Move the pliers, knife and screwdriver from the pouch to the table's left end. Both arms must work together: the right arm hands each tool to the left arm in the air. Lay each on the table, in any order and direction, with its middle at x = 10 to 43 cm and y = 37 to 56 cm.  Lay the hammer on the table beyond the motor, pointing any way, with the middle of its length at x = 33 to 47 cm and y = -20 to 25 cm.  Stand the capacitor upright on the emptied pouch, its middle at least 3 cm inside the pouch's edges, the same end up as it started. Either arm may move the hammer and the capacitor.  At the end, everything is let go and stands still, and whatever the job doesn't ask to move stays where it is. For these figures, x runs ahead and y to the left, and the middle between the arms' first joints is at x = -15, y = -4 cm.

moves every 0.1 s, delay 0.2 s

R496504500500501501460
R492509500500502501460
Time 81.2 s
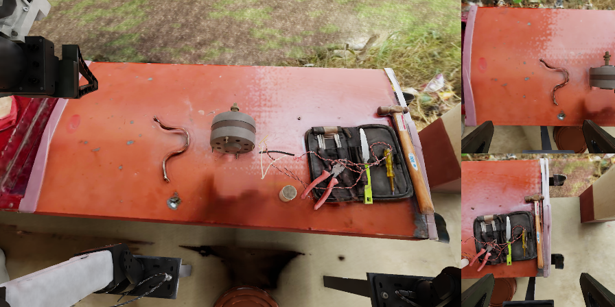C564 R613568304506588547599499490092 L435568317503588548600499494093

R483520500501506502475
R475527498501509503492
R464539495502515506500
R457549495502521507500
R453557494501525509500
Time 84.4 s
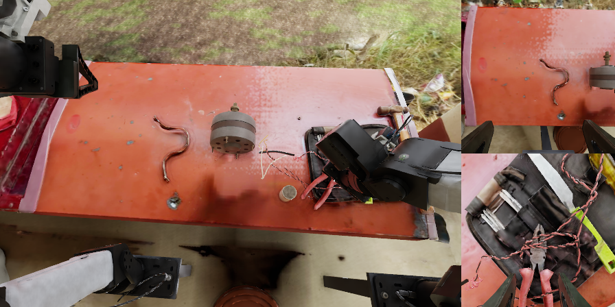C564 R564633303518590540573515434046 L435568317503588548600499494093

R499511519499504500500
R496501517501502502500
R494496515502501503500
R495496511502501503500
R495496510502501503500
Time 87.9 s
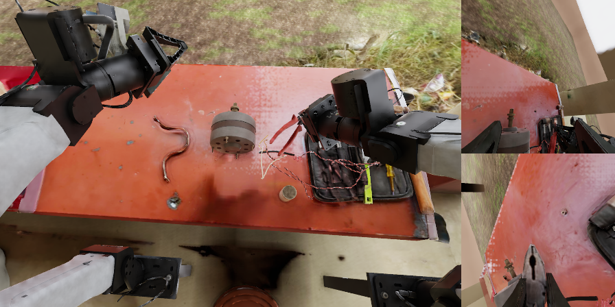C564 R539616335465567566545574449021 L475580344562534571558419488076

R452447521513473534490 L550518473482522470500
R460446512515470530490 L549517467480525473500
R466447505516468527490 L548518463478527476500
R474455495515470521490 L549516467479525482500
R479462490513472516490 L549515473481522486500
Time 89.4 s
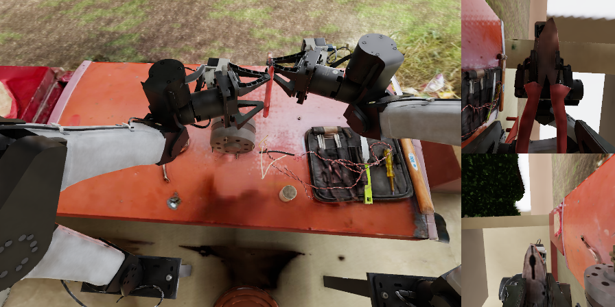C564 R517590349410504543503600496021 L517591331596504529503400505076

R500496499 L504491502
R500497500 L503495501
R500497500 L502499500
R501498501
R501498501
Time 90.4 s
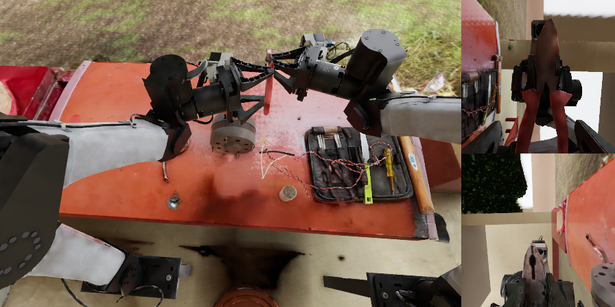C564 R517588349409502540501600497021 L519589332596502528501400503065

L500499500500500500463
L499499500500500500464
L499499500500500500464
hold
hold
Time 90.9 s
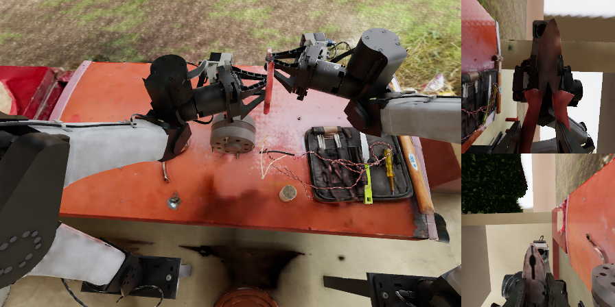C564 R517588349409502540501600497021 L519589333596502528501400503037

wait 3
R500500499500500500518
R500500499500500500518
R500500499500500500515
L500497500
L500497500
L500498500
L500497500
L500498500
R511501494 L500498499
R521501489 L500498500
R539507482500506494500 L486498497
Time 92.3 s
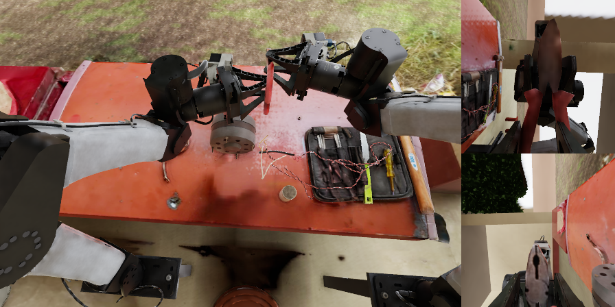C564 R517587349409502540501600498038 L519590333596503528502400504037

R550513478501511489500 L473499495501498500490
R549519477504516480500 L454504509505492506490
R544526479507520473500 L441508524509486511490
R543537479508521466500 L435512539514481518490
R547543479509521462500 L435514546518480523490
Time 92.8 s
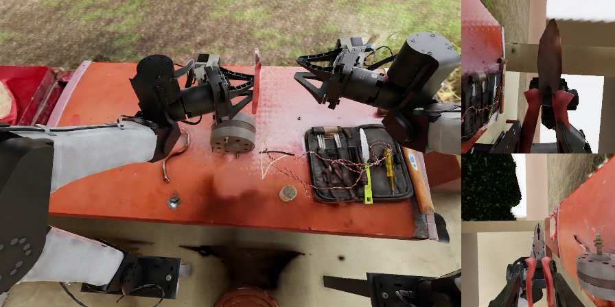C564 R533587341415512551512599497038 L510591335594506533504400505037

R550548476508518459500 L434509549521481527490
R552551472506515456500 L431502553524482530490
R554554467503511455500 L426506550521484533490
R556554464501509454500 L423513546517486536490
R557555460499505453500 L420520540512489538490
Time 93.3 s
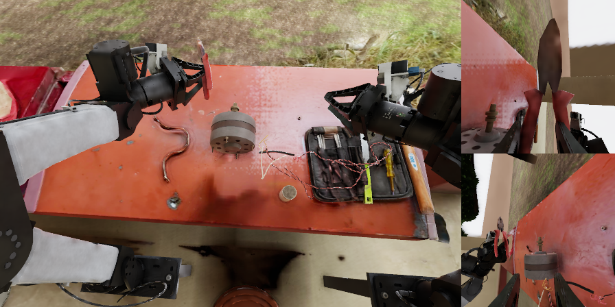C564 R551599328440542568554584497038 L481598353576528558534406501037

R558555458497503453500 L418523536509491539490
R556552457495500455500 L416522530506495539490
R553549457494499456500 L414521526503497540490
R543541466494498464500 L413521519500501539490
R535534474494498471500 L412521514497503539490
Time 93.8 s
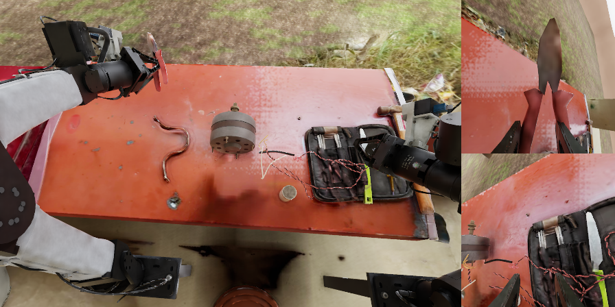C564 R571615310473567569590544492038 L448607366548554569571430506037

R526528480493498478500 L411521507493507538490
R521526481493499482500 L411522501490509537490
R515523486494499488500 L410521495487513534490
R510521489494500491500 L410521489484515532490
R507520490493500494500 L416527484483518528490
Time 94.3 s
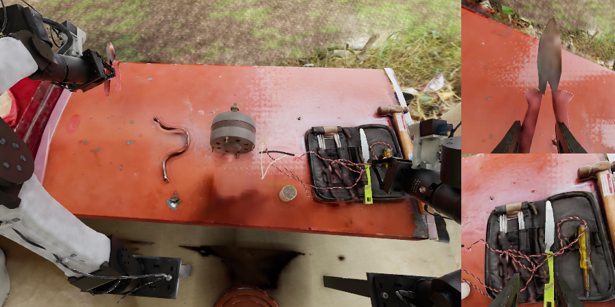C564 R581620303492573568598517494038 L413615368521579558594467511037

R506520490493500495500 L422533480482519524490
R505519491493500496500 L448541484486516517490
R505519491494500496500 L471545490491512511490
R504516493495500497500 L490532494495508505490
R503511495496500498500 L499521494496505501490
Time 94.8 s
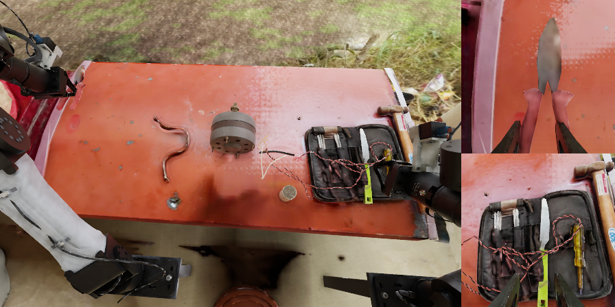C564 R583622302494574567599513494038 L383625362504593538600496499037

R501505498 L504517493496503499490
R500502499 L505517493496502498490
L505517493496501498490
L505517492495501498490
L504514494496501498490
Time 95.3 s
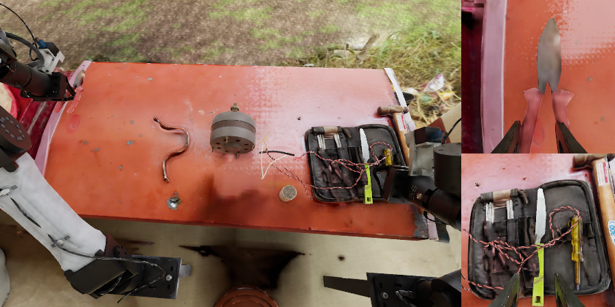C564 R584625300496576564599511494038 L381628362501593537600501495037

L502509496
L502506497
L502503498
L501501499
hold
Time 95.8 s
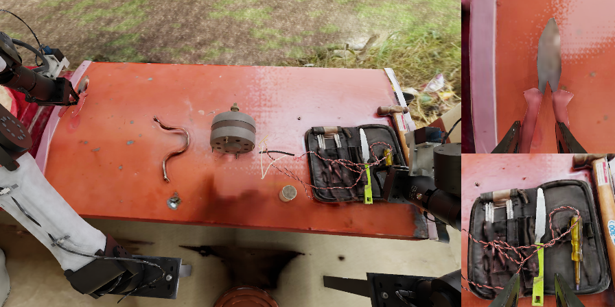C564 R584625300496576564599511494038 L381632361503594535600499494037

hold
hold
hold
hold
R500508503497501499500 L500503501
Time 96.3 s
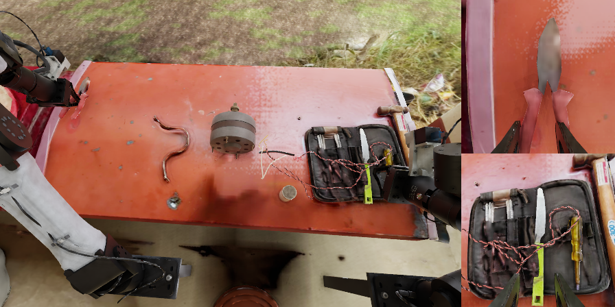C564 R584625300496576564599511494038 L382632360503594534600499494037

R499517507493502498500 L500508501
R498527512488502497500 L500514501
R497530516486503497500 L500518500
R497520520490503498500 L501517499
R497511522495503499500 L501514499
R498505521498503499500 L500511501
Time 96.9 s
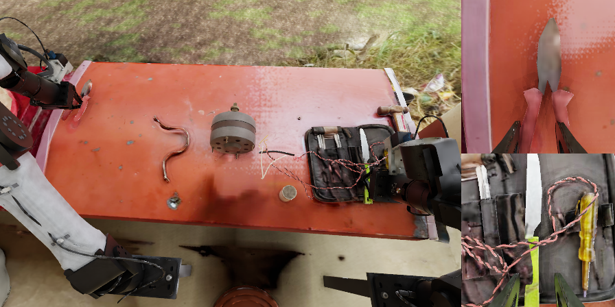C564 R584639300502588547600503491038 L382636360503594534600499494037

R499504519499502500500 L500510501
R499499516 L500507501
R500500509 L500505500
R501500505 L500502501
R501500504
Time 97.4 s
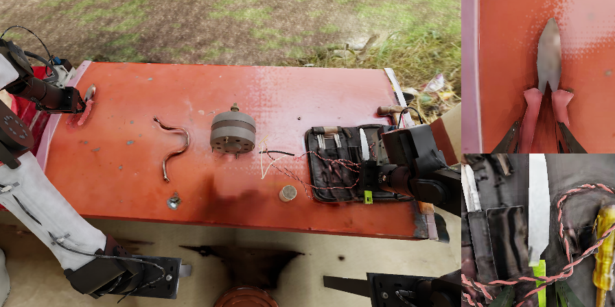C564 R583642305504590542599501490038 L382640360504594533600498494037

R501500504
R501500504
R500501503
R500501502
hold
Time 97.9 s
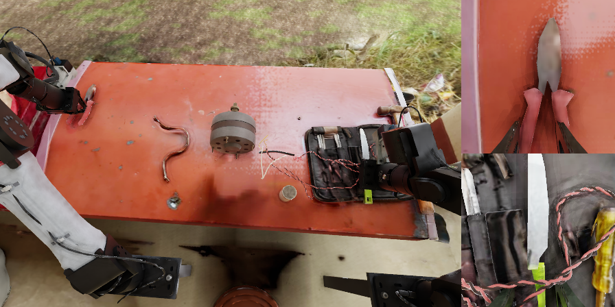C564 R583642306504590543599501489038 L382640360503594534600499494037

hold
R500501501500500500462 L500500500500500500524
R500501501500500500462 L500500500500500500524
R500501499499500500484 L500500500500500500520
R500501499500500500484
R500501499500500500484
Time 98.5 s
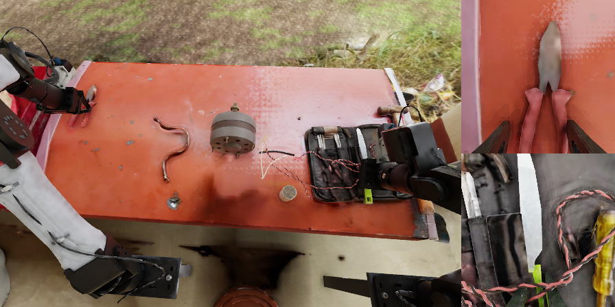C564 R583642306504590543599501489017 L382640361503594534600499494059

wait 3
L500489500502500501500
L499478501504500502500
R499489502504500501490 L498454503509500505500
R499478505509500502490 L497429505514500508500
R495454513518501507490 L511412511522498506500
R491434520526501510490 L526408516527495502500
R476431533526502520490 L553433516526493488500
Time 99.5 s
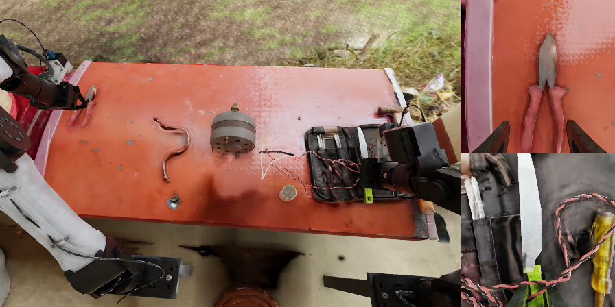C564 R583640307502588547599503489017 L381631361500591540600503494059

R462436543524503528490 L577459517523493476500
R447443550517501537490 L591478511518495467500
R439446551513499542490 L594483505515496462500
R433450547508496545490 L593476499513497460500
R429450542505493546490 L592470495511499458500
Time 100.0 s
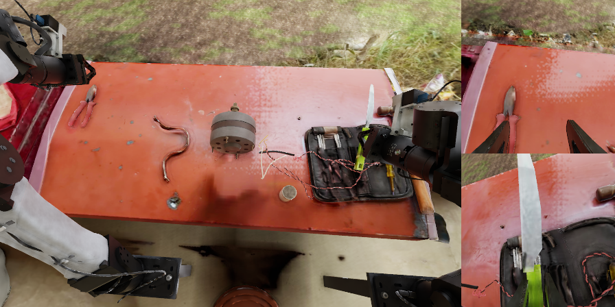C564 R573618323485567572594534489017 L403611369508572569599490499059

R428449537502489547490 L591469489508502457500
R427448533500487547490 L590472483504505457500
R428450526497483546490 L589475476499508457500
R428451520496480545490 L588475472496511458500
R431455513493476542490 L585475466492513459500
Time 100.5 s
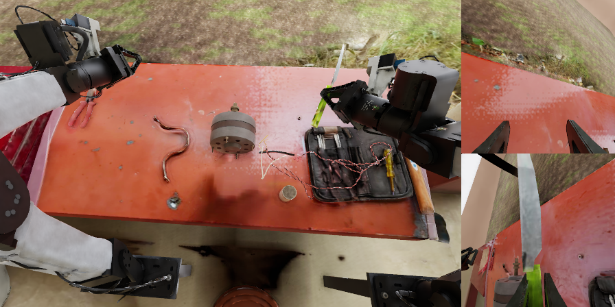C564 R549605343449542575562579498017 L439604369539547579583445491059

R433459506491473539490 L583476461489515460500
R442465498490472533490 L580477455486518462500
R450470493490473527490 L577478451483520464500
R463475490492478519490 L573480446479523467500
R472478489495483513490 L570481443477525470500
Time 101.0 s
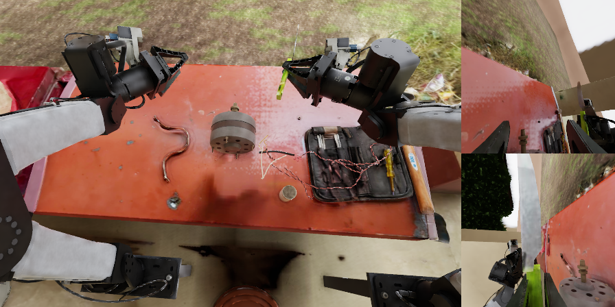C564 R526594352419512557516599502017 L474596357572522566545413481059

R481480490498488508490 L566483444477525475500
R487480492501492505490 L563485448476524479500
R490480494502494504490 L557490466480518486500
R491480496504495503490 L552496483484511491500
R491481496504495503490 L543501500489505495500
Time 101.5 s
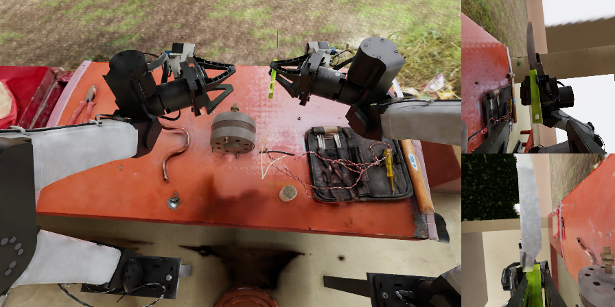C564 R520593350411506545503600494017 L503589337593504535507401491059

R492481497505496502490 L536495511495500497500
R493485497504497502490 L521491514499497498500
R496491498502498501490 L511490512501496498500
R498494499 L504493510500496499500
R500496500 L504494509501496499500
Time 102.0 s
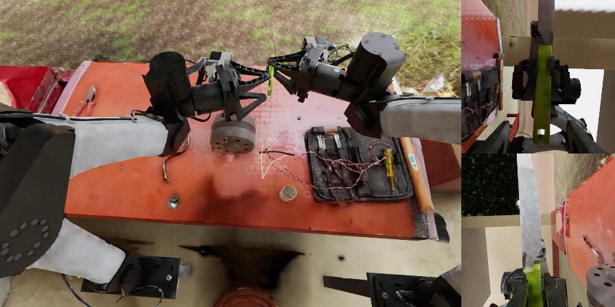C564 R518590349409503542501600497017 L518590334597503525502400503059

R500497500 L504493508501497499500
L504494507
L503495505
L502498503
L501499502
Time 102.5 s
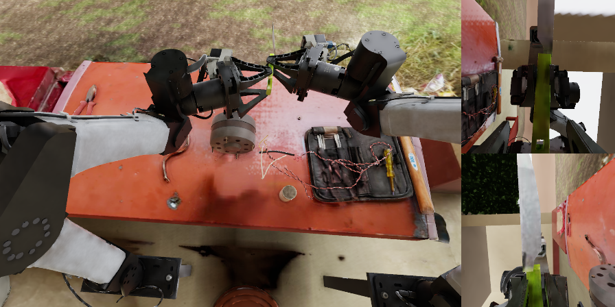C564 R518589349409502541501600497017 L519589335596502527501400503059

R500498500
R500498500
R501498500
R501498500
R501498500
R500498500 L500501499500500500460
R501498500 L500501500500500500460
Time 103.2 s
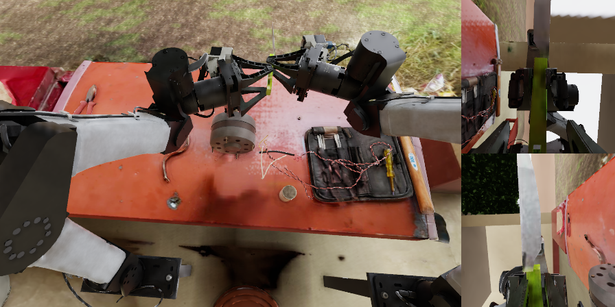C564 R518589349409502541501600497017 L519588336596502528501400503059

R501498500 L500501500500500500462
L499499499501500500480
L500498499500500500483
L500498499500500500484
L499498499500500500484
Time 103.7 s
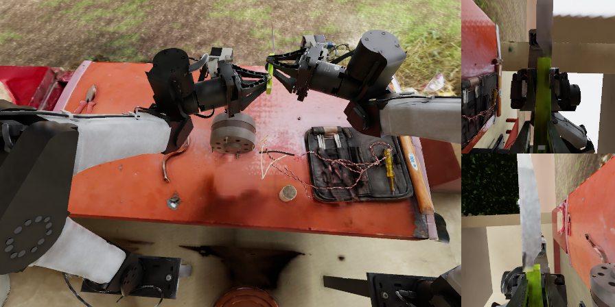C564 R518589349409502541500600495017 L519589336596502528502400502018

hold
hold
hold
hold
hold
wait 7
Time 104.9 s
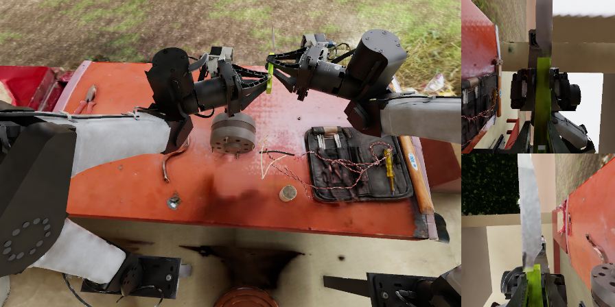C564 R518588349409502541500600496017 L519589336596502529502400501018

hold
R500502499501500499524
R500502499501500499524
R500502500499500500518
R500504500495500501500
R500505500494500502500
R500505500494500502500
